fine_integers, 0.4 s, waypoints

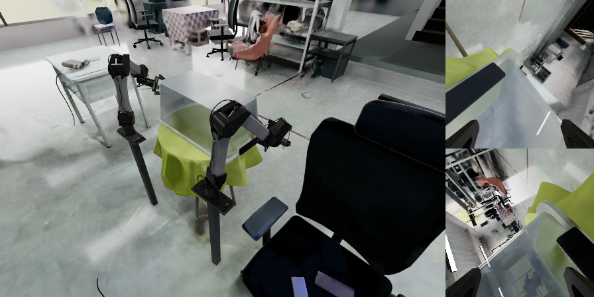R 429 -349 132, 70 60 -38, -54 10 -84, 91. L 399 483 132, 70 -59 -40, 63 25 73, 91. Camera -433 -795 820, 57 50 -65, 66 -75 0
42860,-34906,13248,-15669,11945,-2808,9088,39931,48321,13212,14461,13618,1483,9120

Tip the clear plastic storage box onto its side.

42908,-37452,10897,-15133,10768,-4262,9165,44154,50123,12162,14358,11480,3865,9189
